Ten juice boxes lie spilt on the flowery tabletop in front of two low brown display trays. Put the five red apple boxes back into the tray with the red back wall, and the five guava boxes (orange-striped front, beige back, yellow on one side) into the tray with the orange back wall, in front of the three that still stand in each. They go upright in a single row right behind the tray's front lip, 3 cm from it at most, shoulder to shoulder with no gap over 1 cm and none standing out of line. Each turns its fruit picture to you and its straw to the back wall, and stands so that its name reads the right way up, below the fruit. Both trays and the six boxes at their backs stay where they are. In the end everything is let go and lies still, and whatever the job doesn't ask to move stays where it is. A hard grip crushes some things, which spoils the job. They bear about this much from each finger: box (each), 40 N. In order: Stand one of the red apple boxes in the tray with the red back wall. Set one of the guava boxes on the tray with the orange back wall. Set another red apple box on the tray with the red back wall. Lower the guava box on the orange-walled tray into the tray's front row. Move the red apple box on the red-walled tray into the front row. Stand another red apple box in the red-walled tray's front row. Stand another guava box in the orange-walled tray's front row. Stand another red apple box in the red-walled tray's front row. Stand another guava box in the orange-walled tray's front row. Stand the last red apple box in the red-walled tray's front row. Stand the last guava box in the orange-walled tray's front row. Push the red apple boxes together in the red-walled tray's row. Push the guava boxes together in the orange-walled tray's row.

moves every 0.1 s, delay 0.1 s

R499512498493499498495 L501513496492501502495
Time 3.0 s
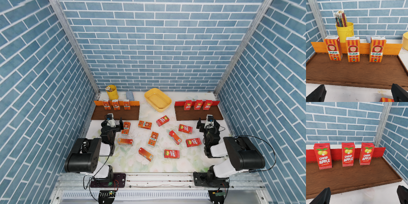C550 R599692369524512596596483478093 L432692371492520598600501509092

R498523496486499497495 L502526492485502504495
R495528493480497495491 L504530486479503507491
R492526492478495493491 L506528482476505510491
R488521492476493490491 L510520479475508513491
R483521491473490489493 L513514478473511516491
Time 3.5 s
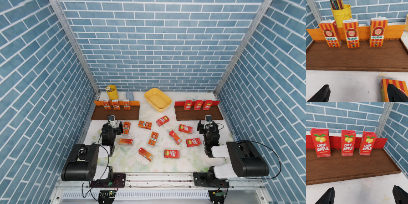C550 R599697367525524594596478481081 L432699367492535593600506506081

R479521489469488487495 L514511476471514519491
R479521487466486485500 L514512472468516521491
R477523484463484484500 L514514467465518524491
R476524481461482483500 L514514463462520527491
R474524479459479482500 L512511462462523530494
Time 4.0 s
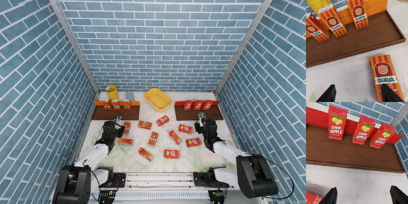C550 R591697367517550585592461505075 L440699360498562578595527481063

R474522477458477482500 L510507461462525532500
R474522476456475481500 L508507461461527534500
R474522474455474481500 L508507460460528535500
R474520472454473482500 L507506460461530535500
R474518470453472482500 L507503460462531535500
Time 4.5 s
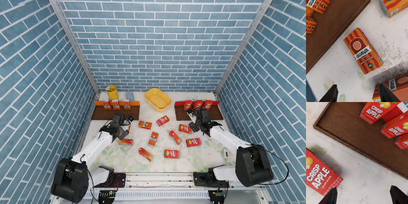C550 R579700367510580559576455548075 L448699351492587548567541438059

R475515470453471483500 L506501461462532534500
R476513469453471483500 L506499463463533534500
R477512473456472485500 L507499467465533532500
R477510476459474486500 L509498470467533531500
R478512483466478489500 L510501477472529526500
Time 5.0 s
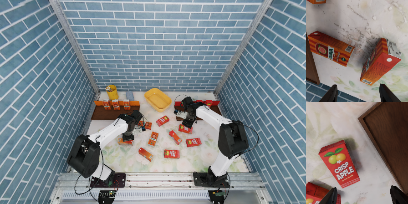C550 R568702368512596525549473583075 L456701342473594521524527407059

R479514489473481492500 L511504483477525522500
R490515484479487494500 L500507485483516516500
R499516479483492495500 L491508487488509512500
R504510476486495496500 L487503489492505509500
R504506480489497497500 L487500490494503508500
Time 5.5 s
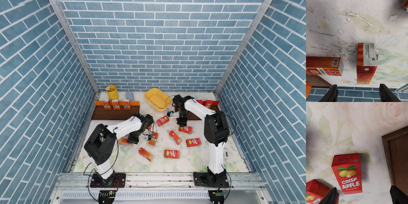C550 R559708371518598504530491595075 L463705337458590509492506401059

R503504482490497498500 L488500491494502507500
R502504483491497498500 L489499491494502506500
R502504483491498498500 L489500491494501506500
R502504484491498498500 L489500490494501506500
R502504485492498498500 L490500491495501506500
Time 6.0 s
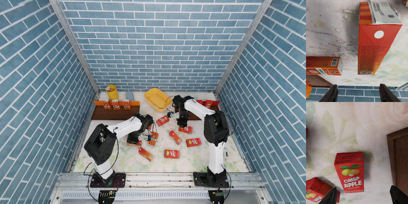C550 R560709369519598500529494596075 L462705337456589509490505401059

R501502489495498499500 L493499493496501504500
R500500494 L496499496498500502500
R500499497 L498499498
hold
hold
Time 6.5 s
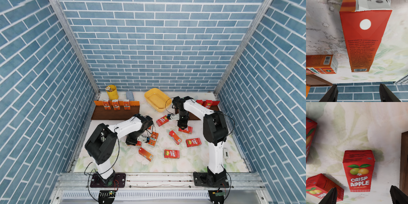C550 R560710366520598495527499596075 L460705334452588505489500401059

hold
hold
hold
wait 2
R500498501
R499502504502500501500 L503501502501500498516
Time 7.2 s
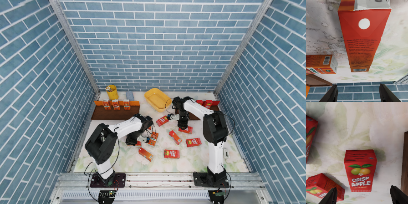C550 R560710365520598494527500596075 L460705334452587505489500401059

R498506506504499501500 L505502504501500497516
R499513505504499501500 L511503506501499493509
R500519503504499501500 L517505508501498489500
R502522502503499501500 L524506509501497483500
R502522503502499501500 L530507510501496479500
